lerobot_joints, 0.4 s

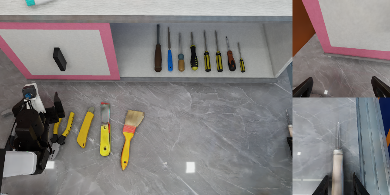R joints -55 90 32 -5 -32 -48, 242 -494 15, 65 0 -76, 1 -100 1, 40. L joints -1 90 15 58 -13 -2, 361 339 84, 92 22 -34, 20 -98 -7, 96. Camera -1 -9 879, 42 1 -91, 0 -100 -1
{"right_j1.pos": -55.0, "right_j2.pos": 90.1, "right_j3.pos": 31.9, "right_j4.pos": -4.5, "right_j5.pos": -32.0, "right_j6.pos": -48.2, "right_grip.pos": 42, "left_j1.pos": -1.1, "left_j2.pos": 90.1, "left_j3.pos": 14.6, "left_j4.pos": 57.8, "left_j5.pos": -13.1, "left_j6.pos": -1.6, "left_grip.pos": 100}

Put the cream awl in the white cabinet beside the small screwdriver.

{"right_j1.pos": -55.4, "right_j2.pos": 89.9, "right_j3.pos": 31.7, "right_j4.pos": -4.9, "right_j5.pos": -33.6, "right_j6.pos": -49.1, "right_grip.pos": 43, "left_j1.pos": -1.1, "left_j2.pos": 90.1, "left_j3.pos": 14.6, "left_j4.pos": 57.8, "left_j5.pos": -13.1, "left_j6.pos": -1.6, "left_grip.pos": 100}
